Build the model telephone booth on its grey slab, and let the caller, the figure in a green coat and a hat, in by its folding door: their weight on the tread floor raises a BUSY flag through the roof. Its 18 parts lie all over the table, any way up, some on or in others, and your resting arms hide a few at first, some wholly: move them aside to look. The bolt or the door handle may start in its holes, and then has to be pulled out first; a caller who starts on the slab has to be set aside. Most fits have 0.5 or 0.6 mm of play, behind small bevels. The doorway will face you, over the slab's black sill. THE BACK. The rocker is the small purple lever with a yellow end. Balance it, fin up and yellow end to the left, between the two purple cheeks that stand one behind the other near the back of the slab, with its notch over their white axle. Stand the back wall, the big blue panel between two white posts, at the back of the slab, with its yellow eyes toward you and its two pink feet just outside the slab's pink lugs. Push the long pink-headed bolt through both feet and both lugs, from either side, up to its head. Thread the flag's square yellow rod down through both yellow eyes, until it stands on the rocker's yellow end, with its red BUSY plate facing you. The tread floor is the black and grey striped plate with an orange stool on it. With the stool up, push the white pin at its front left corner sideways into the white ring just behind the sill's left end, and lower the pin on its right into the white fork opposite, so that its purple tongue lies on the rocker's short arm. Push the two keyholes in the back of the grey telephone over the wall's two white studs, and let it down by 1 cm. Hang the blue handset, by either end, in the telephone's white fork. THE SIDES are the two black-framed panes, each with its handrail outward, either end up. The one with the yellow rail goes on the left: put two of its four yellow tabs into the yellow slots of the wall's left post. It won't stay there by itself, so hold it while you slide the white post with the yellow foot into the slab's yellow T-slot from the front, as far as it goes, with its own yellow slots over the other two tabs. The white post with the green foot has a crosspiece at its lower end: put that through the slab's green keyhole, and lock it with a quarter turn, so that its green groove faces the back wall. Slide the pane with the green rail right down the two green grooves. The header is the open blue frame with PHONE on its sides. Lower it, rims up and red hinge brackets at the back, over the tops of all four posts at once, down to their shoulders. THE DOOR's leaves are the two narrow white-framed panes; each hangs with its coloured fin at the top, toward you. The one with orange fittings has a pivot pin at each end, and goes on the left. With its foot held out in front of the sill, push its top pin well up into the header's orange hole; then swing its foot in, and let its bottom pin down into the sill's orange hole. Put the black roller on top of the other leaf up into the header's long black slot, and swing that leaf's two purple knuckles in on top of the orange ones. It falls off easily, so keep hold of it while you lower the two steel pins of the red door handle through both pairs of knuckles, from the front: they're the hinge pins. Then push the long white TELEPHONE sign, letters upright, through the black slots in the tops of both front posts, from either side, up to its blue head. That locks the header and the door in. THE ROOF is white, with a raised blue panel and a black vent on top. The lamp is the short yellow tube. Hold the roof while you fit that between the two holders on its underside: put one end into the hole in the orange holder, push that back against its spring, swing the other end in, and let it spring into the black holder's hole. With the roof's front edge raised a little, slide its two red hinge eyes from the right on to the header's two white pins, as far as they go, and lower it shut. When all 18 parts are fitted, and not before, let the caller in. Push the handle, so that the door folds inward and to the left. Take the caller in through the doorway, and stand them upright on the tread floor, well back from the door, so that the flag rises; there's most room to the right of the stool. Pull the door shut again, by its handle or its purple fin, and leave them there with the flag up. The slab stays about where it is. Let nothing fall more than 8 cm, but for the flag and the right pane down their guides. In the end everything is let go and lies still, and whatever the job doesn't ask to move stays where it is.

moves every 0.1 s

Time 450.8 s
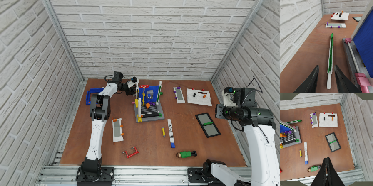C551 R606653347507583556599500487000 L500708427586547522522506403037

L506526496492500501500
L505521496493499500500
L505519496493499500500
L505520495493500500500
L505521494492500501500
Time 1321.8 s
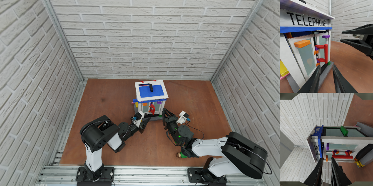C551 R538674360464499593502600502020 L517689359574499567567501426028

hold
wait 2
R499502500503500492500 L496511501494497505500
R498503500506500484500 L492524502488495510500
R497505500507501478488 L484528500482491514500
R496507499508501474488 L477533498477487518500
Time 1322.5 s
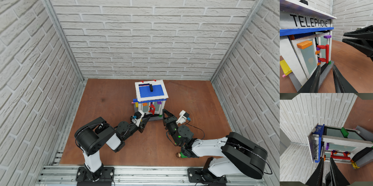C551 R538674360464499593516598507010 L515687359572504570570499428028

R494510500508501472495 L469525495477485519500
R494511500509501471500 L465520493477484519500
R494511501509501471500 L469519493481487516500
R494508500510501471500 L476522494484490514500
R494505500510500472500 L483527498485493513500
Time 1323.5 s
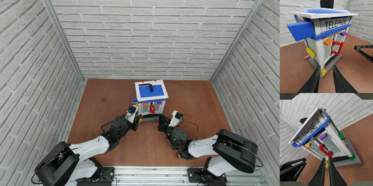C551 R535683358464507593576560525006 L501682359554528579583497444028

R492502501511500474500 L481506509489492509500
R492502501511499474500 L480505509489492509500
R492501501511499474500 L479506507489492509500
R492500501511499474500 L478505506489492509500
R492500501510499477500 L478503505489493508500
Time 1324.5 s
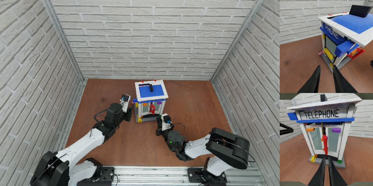C551 R532688356464512593593503536006 L487675368537543582592498460028

R489501511504499494500 L472509490483493509500
R487498515503498498500 L466511486479493510500
R488496519502499502500 L460507481477491510500
R491495520502500504500 L456504476476490509500
R493496520501501504500 L458504472476491509500
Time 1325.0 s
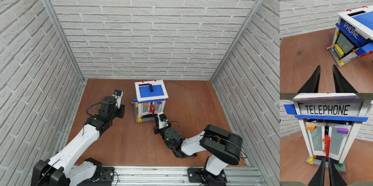C551 R529689360464512593593497537006 L474671367523557579596499472028

R495496514501501504500 L459502468477491507500
R495496509501500504500 L460501466477491506500
R496497506501500503500 L460498464478491505500
R497497506501500503500 L468500467481493504500
R497497506501500503500 L470499465482493504500
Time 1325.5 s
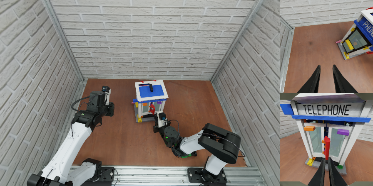C551 R528689361465512593593497536007 L460665361511569571599499486028

R497497506501500504500 L470497462481493503500
R497497505501500504500 L466492460481491503500
R498497503501500503500 L475495465484494502500
R499497502 L476497465484494502500
R500497501 L476500465484494501500
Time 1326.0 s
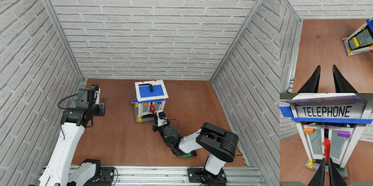C551 R528688363464510593593499536007 L448658355502576565600498499028

L474497468485493501500
L478498471486494501500
L484502474486496501500
L488504477486497500500
L491505479487497500500
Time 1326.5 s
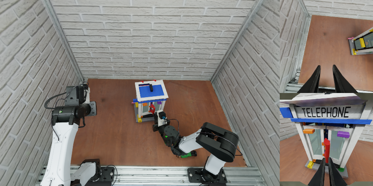C551 R528688363465510593593499536007 L439654350495579561599498511028

L495507481489499500500
L497506483490500500500
L496505485492500500500
L495502487493499500500
L495502489493499500500
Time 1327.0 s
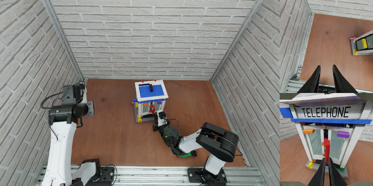C551 R528688363465510593593499536007 L436653349493580559599498514028

L496501489493499500500
L498504489493500500500
L500506488492501500500
L501507487492502500500
L502507487492502500500
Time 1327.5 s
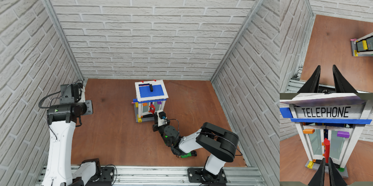C551 R528688363465510593593499536007 L435651350492580560599498516028

L502507488492502500500
L502507488492501500500
L502507489493501500500
L502507490494501500500
L502505492496501500500
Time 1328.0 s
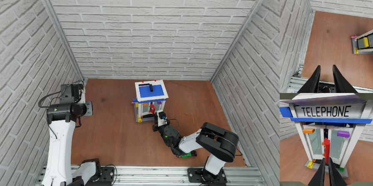C551 R528688363465510593593499536007 L435653347492583556599499515028

L501503496
hold
hold
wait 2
R500500503
R499500506
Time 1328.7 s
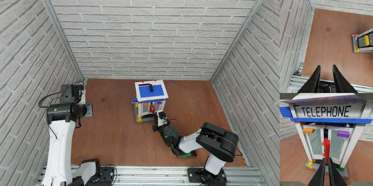C551 R528688363465510593593499536007 L435653346493584554599499515028

R499500508
R498502509
R497505508499501499500
R496508508
R496510507498502498500
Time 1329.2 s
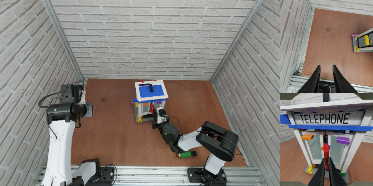C551 R526686366465507593594501535007 L435653346493584554599499515028

R497512507497503497500
R498512506497504497500
R498512507498505498500
R499513506498505498500
R499513506498506498500
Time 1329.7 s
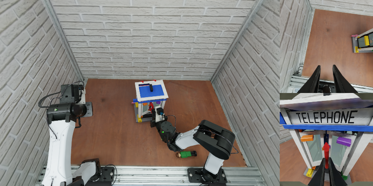C551 R525686368467508594594501533007 L435653347493583555599499515028

R499511506498506498500
R498510506498506498500
R497511504498505498500
R496512503498504497500
R495513502498504497500
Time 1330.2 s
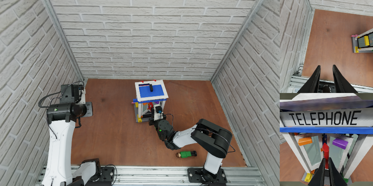C551 R524686371473508596596502527007 L435653347493583555599499515028

R494513502498504497500
R494513502498504497500
R494513501498504497500
R495513501498504498500
R495513501498504498500
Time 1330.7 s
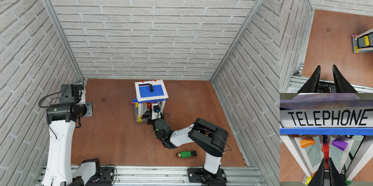C551 R521686373476508597597502524007 L435653347493583555599499515028

R495513501498504497500
R494513502498505497500
R494513501498505497500
R494513501498504497500
R495513501498504497500
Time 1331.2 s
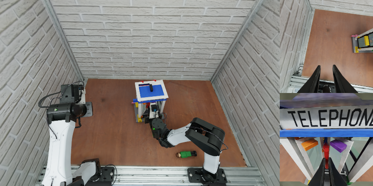C551 R519686374479508598598502521007 L435653347493583555599499515028

R495513501498504497500
R494514501498504497500
R494514500498504497500
R494514500498503497500
R494515500498503497500
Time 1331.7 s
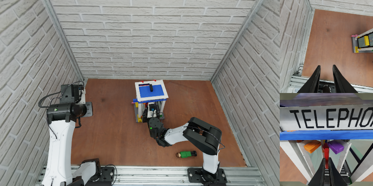C551 R517686375482508598598502517007 L435653347493583555599499515028

R493515501498502497500
R493515501498502497500
R496515500497502497500
R499515500497502497500
R501515500498502497500
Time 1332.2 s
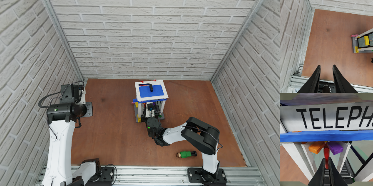C551 R514686376482508598598503517007 L435653347493583555599499515028

R501515499498502496500
R501515499498502496500
R501515499498502496500
R501514499498501496500
R501512499498501497500
